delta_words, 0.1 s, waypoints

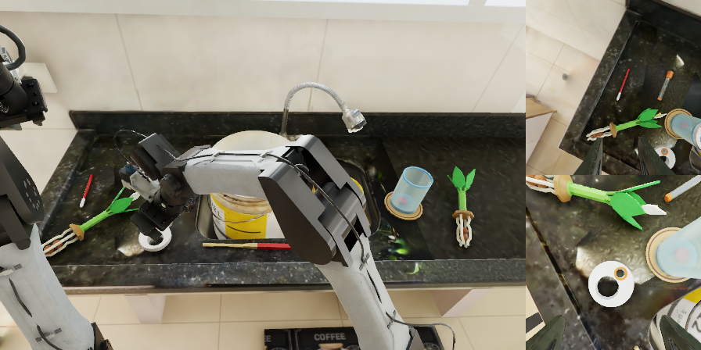R -213 591 441, -45 86 23, 47 0 88, 88. L -450 402 524, -23 88 43, 88 0 47, 34. Camera 702, 3 71 70, 100 -4 0

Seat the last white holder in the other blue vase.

R left 9 down 17 away 3 tipaway 0 open 1 L right 0 tipaway 0 open 1
